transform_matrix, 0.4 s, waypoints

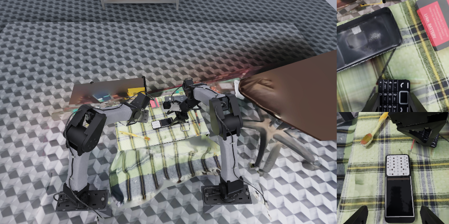R 379 -82 54, -15 66 -74, 98 20 -2, 70. L 419 78 14, 46 -5 -88, -12 -99 0, 39. Camera -160 -34 930, 55 -4 -83, -4 -100 2
right matrix: -0.133 0.979 -0.152 0.379 0.724 0.200 0.660 -0.082 0.677 -0.022 -0.736 0.054; gripper: 0.070
left matrix: 0.878 -0.115 0.464 0.419 -0.103 -0.993 -0.051 0.078 0.467 -0.003 -0.884 0.014; gripper: 0.039

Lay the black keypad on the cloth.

right matrix: -0.152 0.975 -0.165 0.382 0.670 0.224 0.708 -0.074 0.726 -0.003 -0.687 0.071
left matrix: 0.877 -0.115 0.466 0.420 -0.102 -0.993 -0.052 0.078 0.469 -0.002 -0.883 0.014; gripper: 0.037
